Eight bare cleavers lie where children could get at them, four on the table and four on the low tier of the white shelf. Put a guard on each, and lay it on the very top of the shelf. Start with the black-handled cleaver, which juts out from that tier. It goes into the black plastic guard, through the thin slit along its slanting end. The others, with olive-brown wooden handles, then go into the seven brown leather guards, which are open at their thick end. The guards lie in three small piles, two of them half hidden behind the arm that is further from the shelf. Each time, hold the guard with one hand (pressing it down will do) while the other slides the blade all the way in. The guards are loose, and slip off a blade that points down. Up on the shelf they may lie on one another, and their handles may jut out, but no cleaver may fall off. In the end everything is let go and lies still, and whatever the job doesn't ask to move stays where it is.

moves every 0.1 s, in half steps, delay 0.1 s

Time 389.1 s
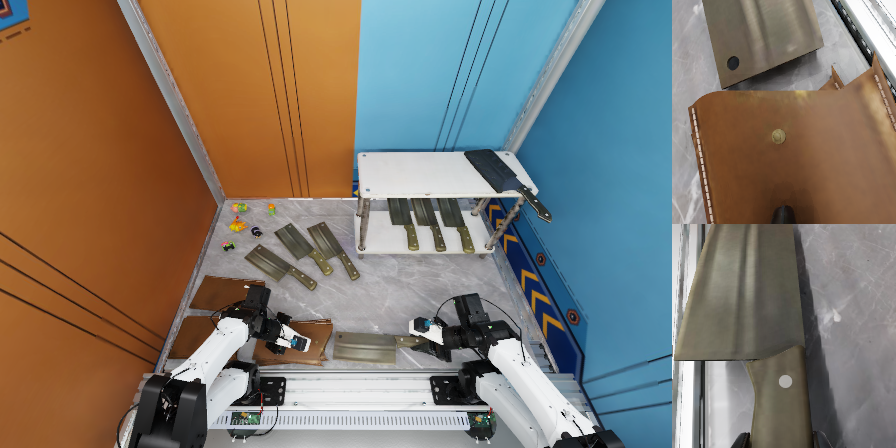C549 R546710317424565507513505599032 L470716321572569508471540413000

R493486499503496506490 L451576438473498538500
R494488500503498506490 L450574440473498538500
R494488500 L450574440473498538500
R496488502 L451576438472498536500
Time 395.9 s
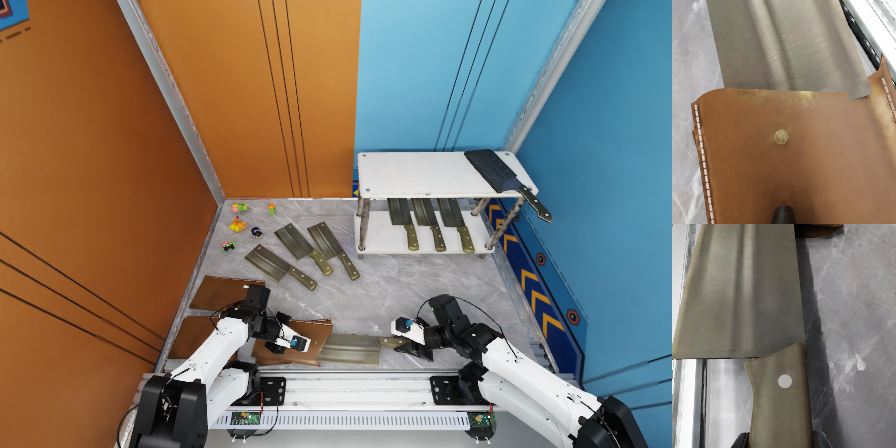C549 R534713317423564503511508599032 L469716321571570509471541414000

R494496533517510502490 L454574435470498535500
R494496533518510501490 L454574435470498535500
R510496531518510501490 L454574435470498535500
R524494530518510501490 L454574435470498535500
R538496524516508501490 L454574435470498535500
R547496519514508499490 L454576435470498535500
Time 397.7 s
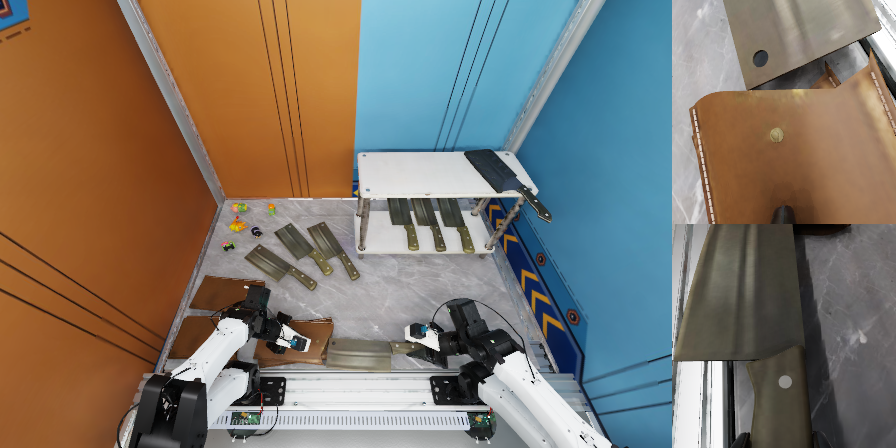C549 R542708313423563505511506599032 L470716321573568509471542414000

R511512518505510491490 L448576435468496541500
R511512518505510491490 L448576435468496541500
R511512518507508490490 L447576434468496541500
R511512518507508490490 L447576434468496541500
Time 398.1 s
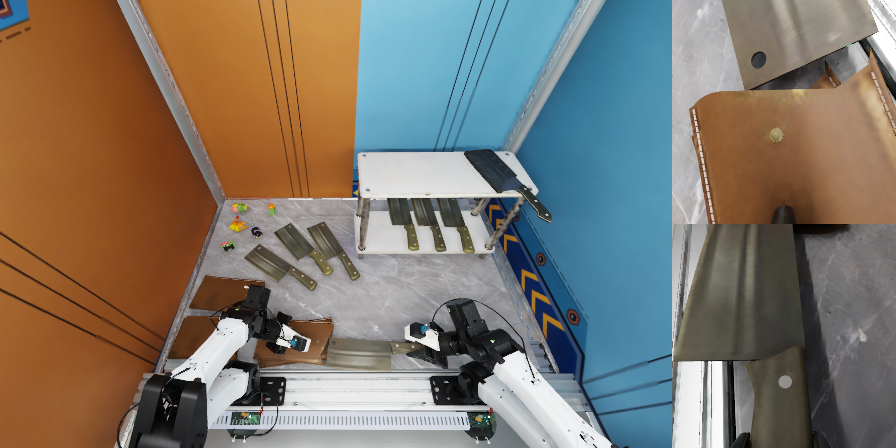C549 R542709313423563505512507599032 L470716321573568509471542414000

R511512518508508491490 L447576434468496541500
R512512519508508491490 L447576434468496541500
R511510518508508491490 L448576435468496541500
R511510518508508491490 L448576435468496541500
R511510518508508491490 L447576434468496541500
R511510518507508493490 L447576434468496541500
R511512518507508493490 L448576435468496541500
R509512517507506493490 L448576435468496541500
R509510517507506493490 L448576435469496539500
R510510515507506493490 L447576434468496541500
R510510515507506493490 L447576434468496541500
R510510515507506493490 L448576435469496539500
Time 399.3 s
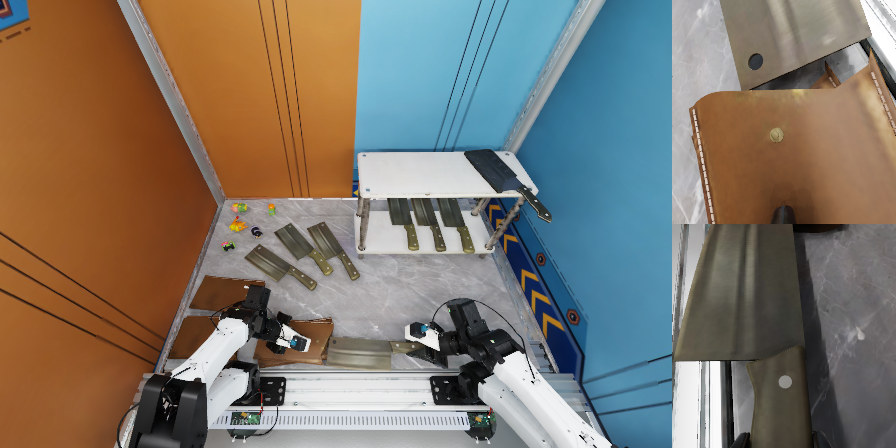C549 R542709313423564506513507599032 L470716321573568509471542414000

R509512514505506491490 L447576434468496541500
R509510514505506491490 L447576434468496541500
R509510514507506493490 L447576434468496541500
R510510515507506493490 L447576434468496541500
R510510515507506493490 L448576435468496541500
R509510514507506493490 L448576435468496541500
R509510514505506491490 L447576434468496541500
R509512514507506493490 L447576434469496539500
R509510514507506493490 L447576434468496541500
R509510514507506493490 L447576434468496541500
R509512514507506493490 L448576435468496541500
R509512514507506493490 L447576434468496541500
R509510514507506493490 L447576434469496539500
R509512514507506493490 L447576434468496541500
R509510514507506493490 L448576435468496541500
R509512514507506493490 L447576434468496541500
R509512514507506493490 L448576435469496539500
R509512514507506493490 L448576435469496539500
R509512514507506493490 L448576435468496541500
R509510514507506493490 L447576434468496541500
R508512512505504491490 L447576434468496541500
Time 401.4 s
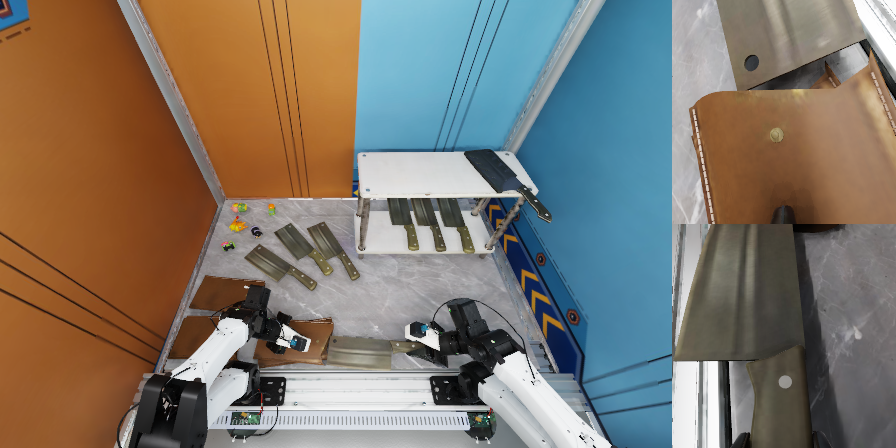C549 R542709314423564507514505599032 L470716321573568509471542414000

R507510510504504493490 L448576435469496539500
R506510508503504494490 L447576434468496541500
R504510507501504496490 L447576434468496541500
R504508507 L448576435469496539500
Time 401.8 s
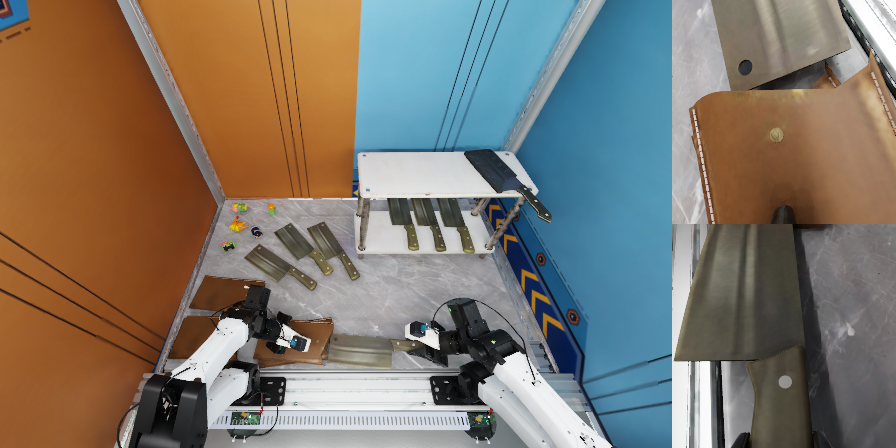C549 R543709314424565509515504599032 L470716321573568509471542414000

R504508507 L448576435468496541500
R506508505 L448576435468496541500
R504508504 L447576434468496541500
R504508504 L447576434469496539500
R504508504 L447576434469496539500
R504508504 L448576435468496541500
R504508504 L448576435468496541500
R504508504 L448576435468496541500
R504508504 L447576434469496539500
R504508504 L447576434469496539500
R504508504 L447576434468496541500
R504508504 L448576435468496541500
R504508504 L448576435469496539500
R504508504 L448576435469496539500
R504508504 L447576434468496541500
R512506514 L447576434468496541500
R519504521501500496490 L448576435469496539500
R524502525 L448576435469496539500
R519492521501492501490 L447576434468496541500
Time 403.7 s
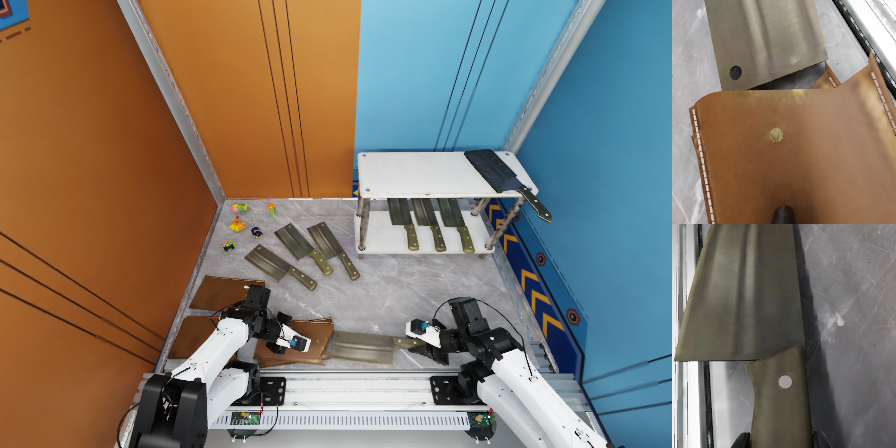C549 R546711317427568510519506598032 L470716321573568509471542414000

R506482511504486504490 L448576435468496541500
R496480502504486507490 L448576435469496539500
R491482492504488507490 L448576435469496539500
R491486489502490507490 L447576434468496541500
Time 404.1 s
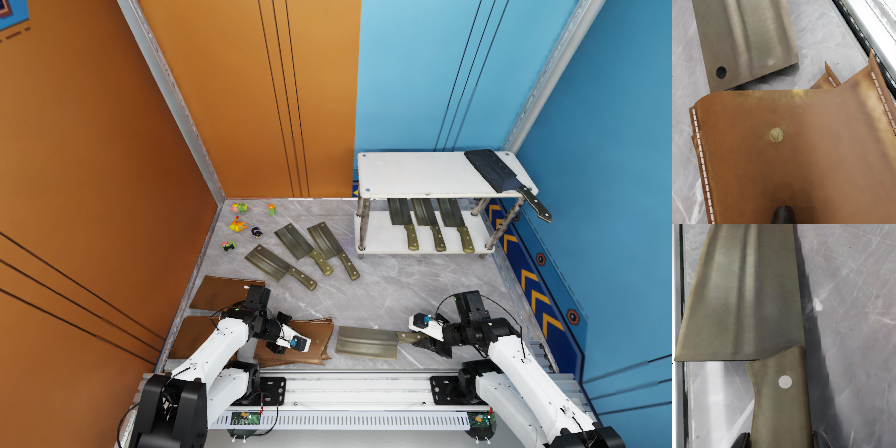C549 R548711320427568510517503599032 L470716321573568509471542414000

R493486490499494507490 L447576434468496541500
R494488489497494506490 L447576434468496541500
R492488488497496506490 L448576435469496539500
R492488488496496504490 L448576435469496539500
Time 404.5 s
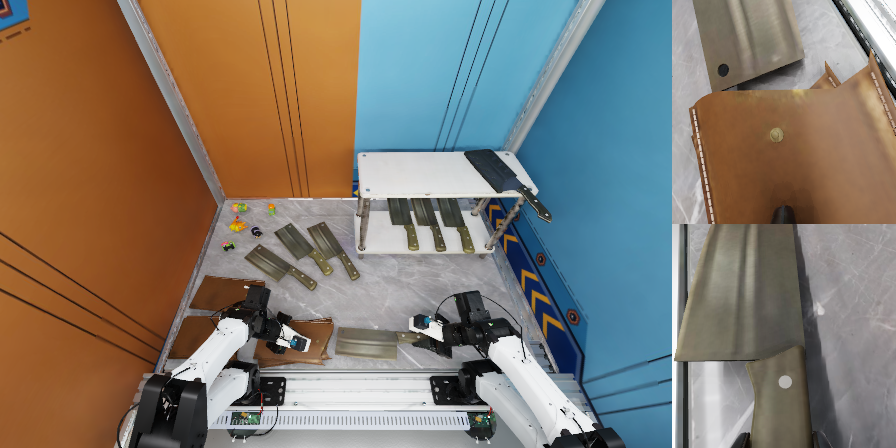C549 R548710320427568510515502599032 L470716321573568509471542414000

R493488490495496506490 L448576435468496541500
R494492489495496506490 L447576434468496541500
R494492489495496506490 L448576435469496539500
R494490489495496506490 L448576435469496539500
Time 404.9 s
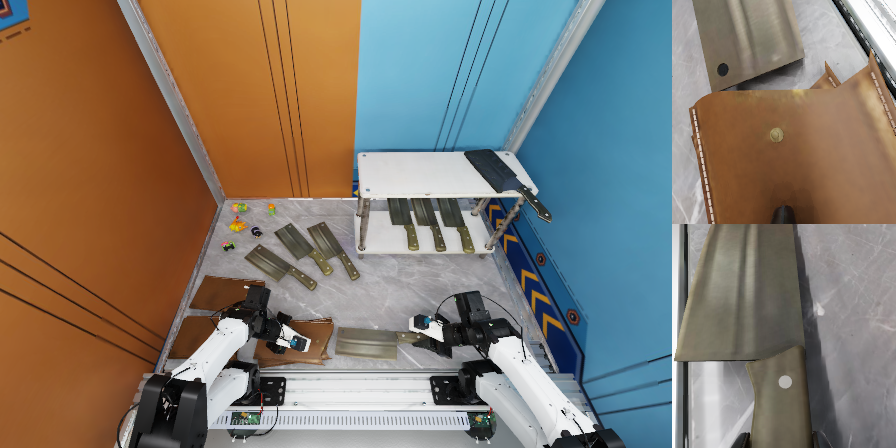C549 R548710320427568510515501599032 L470716321573568509471542414000

R494490489495496506490 L448576435469496539500
R494490489495496506490 L447576434468496541500
R494490489495496506490 L448576435468496541500
R493490490495496506490 L447576434468496541500
R493490490495496506490 L448576435469496539500
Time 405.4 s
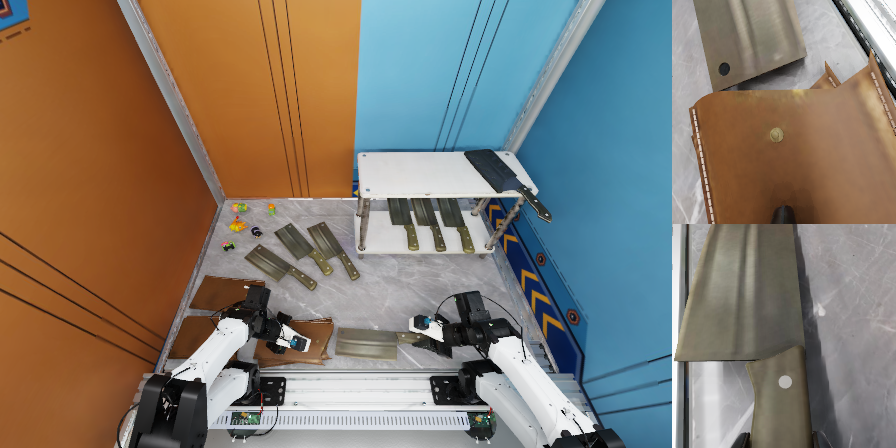C549 R548710320427568510515502599032 L470716321573568509471542414000

R493490490495496506490 L448576435469496539500
R493490490495496506490 L448576435469496539500
R493490490495496506490 L447576434468496541500
R493490490495498506490 L448576435468496541500
R493490490495498506490 L448576435469496539500
R494488492496498504490 L447576434469496539500
R494488492496498504490 L447576434468496541500
R494490492496498504490 L448576435469496539500
R494490492495498506490 L448576435468496541500
R494490492495498506490 L448576435469496539500
R494490492495498506490 L447576434469496539500
R494490492495498506490 L447576434468496541500
R494490492495498506490 L448576435468496541500
R494490492496496504490 L448576435469496539500
R494492492496496504490 L448576435469496539500
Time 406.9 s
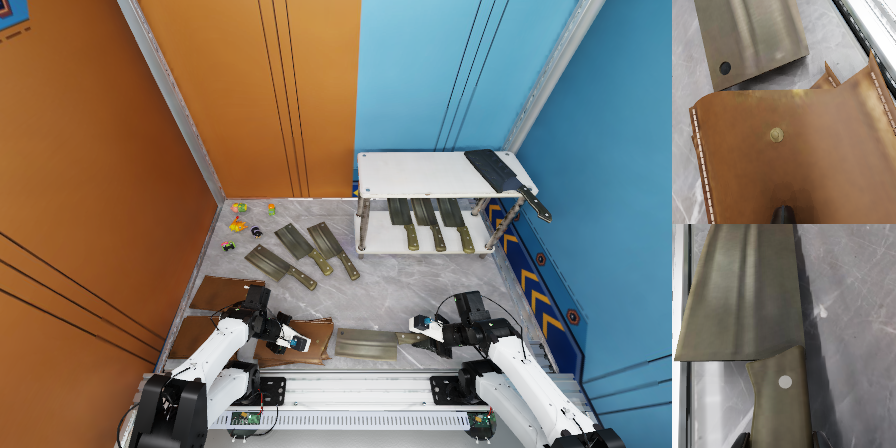C549 R547710320426567510515502599032 L470716321573568509471542414000

R496492493 L447576434468496541500
R496492493 L448576435468496541500
R496492493 L448576435469496539500
R496492493 L448576435469496539500
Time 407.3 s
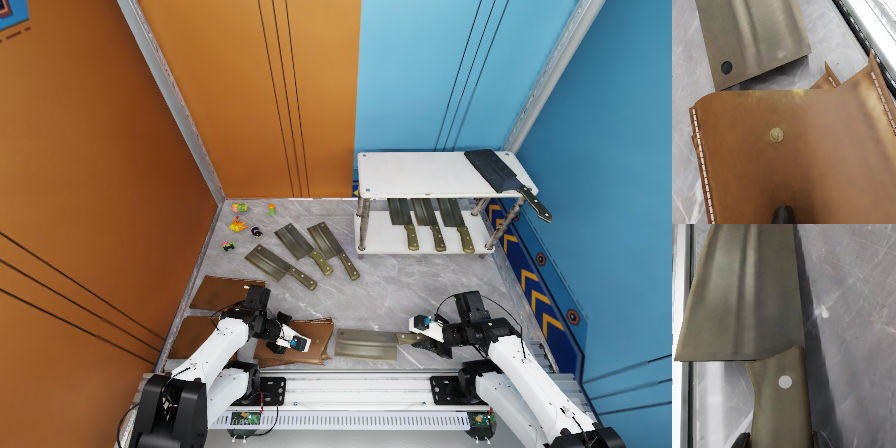C549 R547710320426567509514502599032 L470716321573568509471542414000

R496492493 L448576435469496539500
R496492493 L448576435469496539500
R496490493 L448576435468496541500
R497492494 L447576434468496541500
R498494496 L448576435469496539500
R498498496 L448576435469496539500
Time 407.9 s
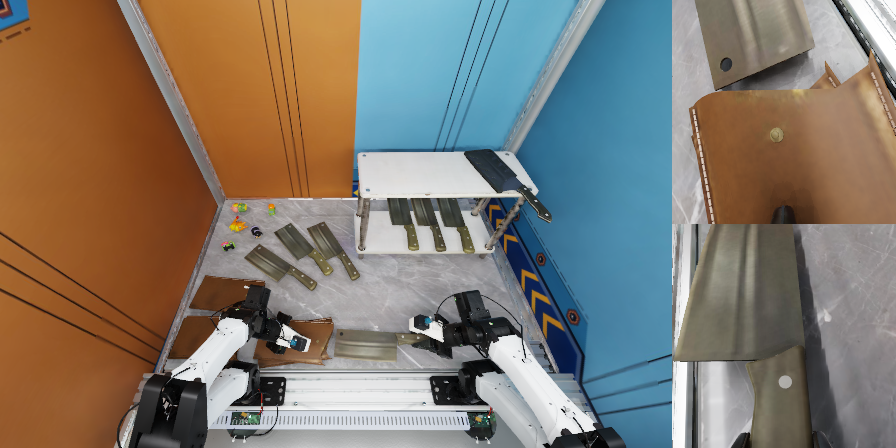C549 R547709319425566508513503599032 L470716321573568509471542414000

L448576435469496539500
L447576434468496541500
L447576434468496541500
R496492499 L448576435469496539500
R493488499 L448576435469496539500
R491484497497500500490 L447576434468496541500
R491482497 L448576435469496539500
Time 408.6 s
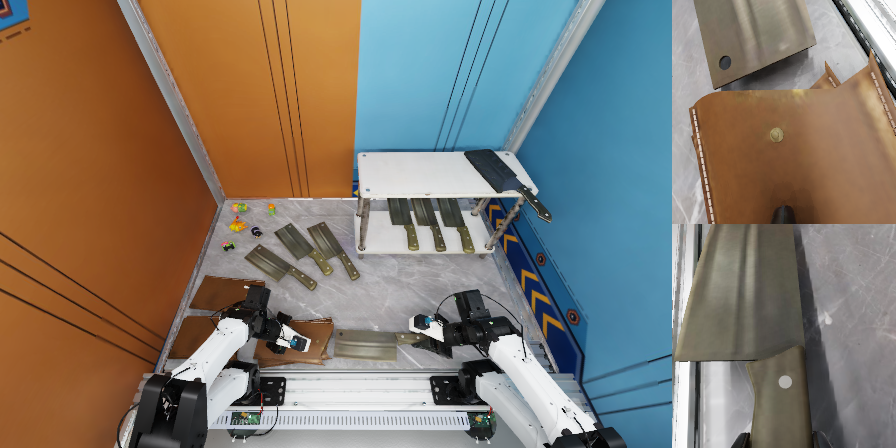C549 R546708319425566507512503599032 L470716321573568509471542414000

R494488497 L447576434469496539500
R499496499 L447576434468496541500
L448576435469496539500
L448576435469496539500
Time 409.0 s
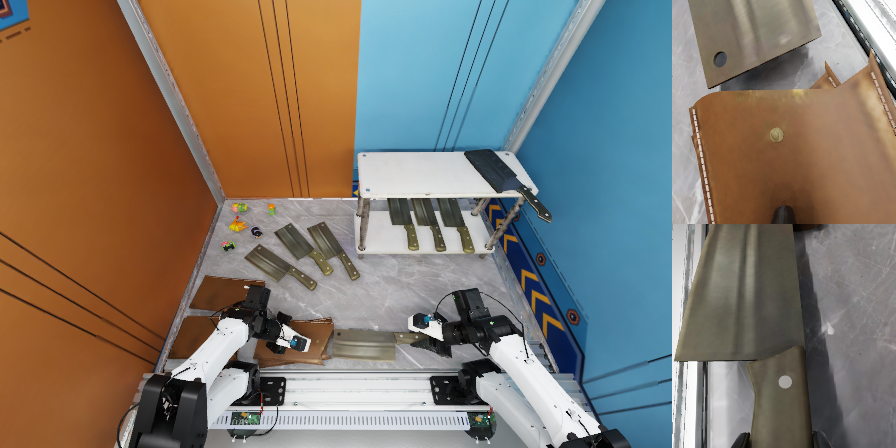C549 R545706319425565506512504599032 L470716321573568509471542414000

L448576435469496539500
L448576435468496541500
L447576434468496541500
R503502503 L447576434469496539500
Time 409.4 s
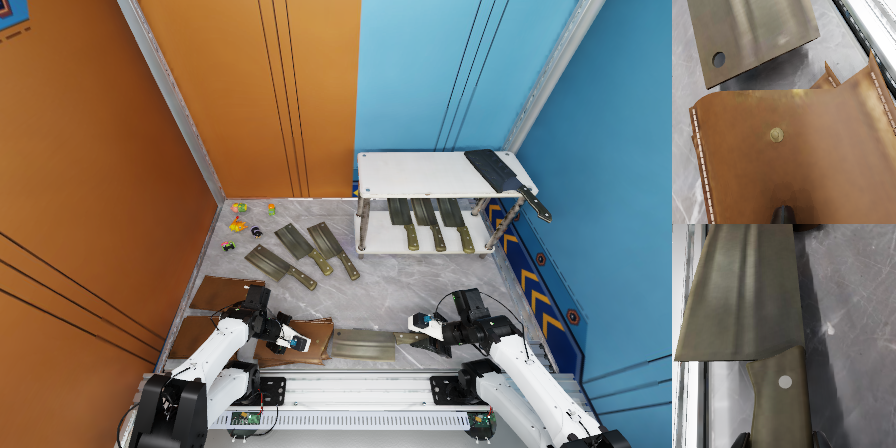C549 R545706319424565507513505599032 L470716321573568509471542414000

R503502503 L448576435469496539500
R503502503 L448576435468496541500
R503502503 L448576435469496539500
R503504503 L447576434468496541500
R503504503 L448576435469496539500
R503502503 L448576435469496539500
R503502503 L448576435469496539500
R503502503 L447576434468496541500
R503502503 L447576434468496541500
R503502503 L448576435469496539500
R503502503 L448576435469496539500
R503502503 L447576434469496539500
L448576435469496539500
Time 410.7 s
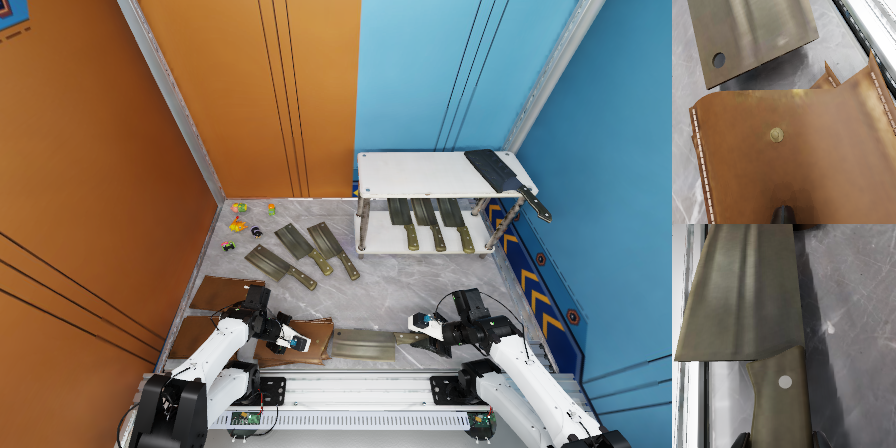C549 R545706319425566507513505599032 L470716321573568509471542414000

L448576435469496539500
L447576434468496541500
R500510500500500497490 L447576434468496541500
R501518499500502494490 L448576435469496539500
R496518499 L448576435469496539500
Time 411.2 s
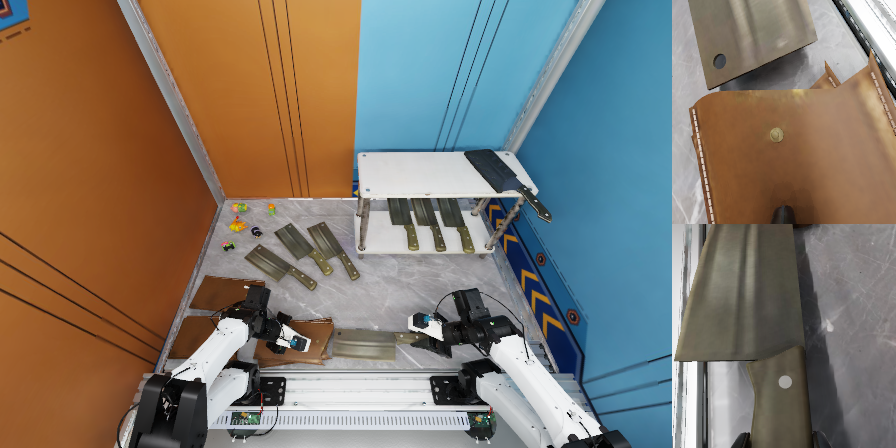C549 R545707318426567507513505599032 L470716321573568509471542414000

R493516502 L448576435469496539500
R492514503501504499490 L448576435469496539500
R490516505 L448576435468496541500
R489516506 L448576435469496539500
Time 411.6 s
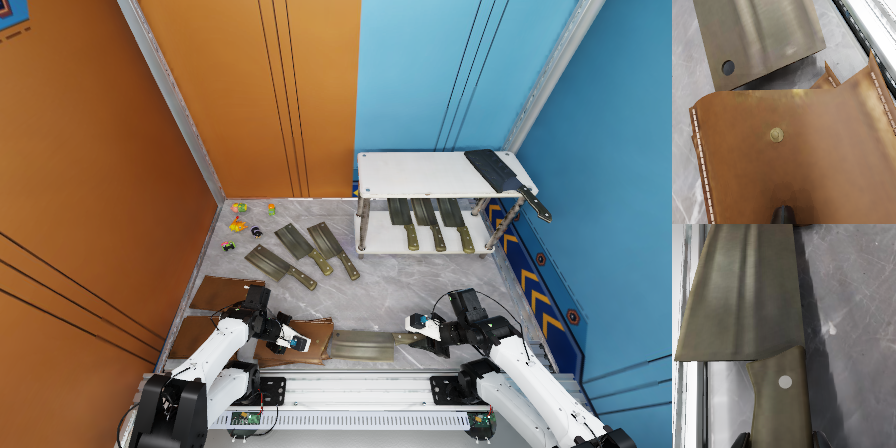C549 R544707319426567507513504599032 L470716321573568509471542414000

R489516506503506500490 L447576434469496539500
R489514509503506500490 L448576435469496539500
R489514512504506501490 L448576435468496541500
R489514512 L448576435469496539500
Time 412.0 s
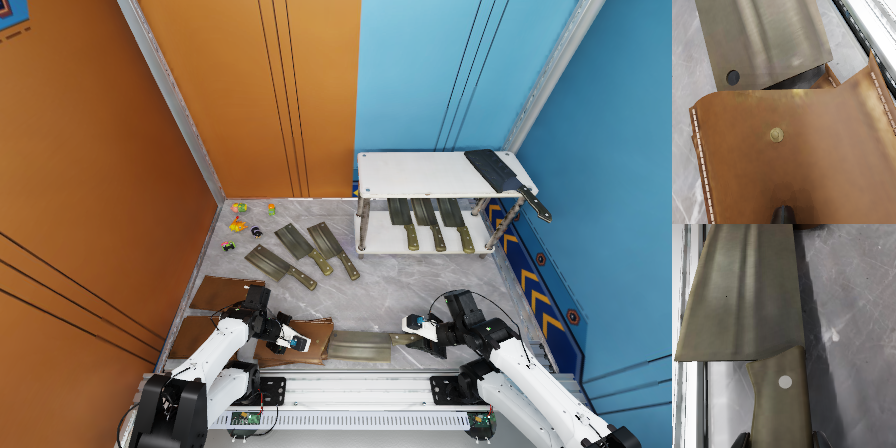C549 R542707318426567507513504599032 L470716321573568509471542414000

R488518513501506499490 L448576435469496539500
R488516513 L447576434468496541500
R489514515 L448576435469496539500
R489512517504506501490 L448576435469496539500
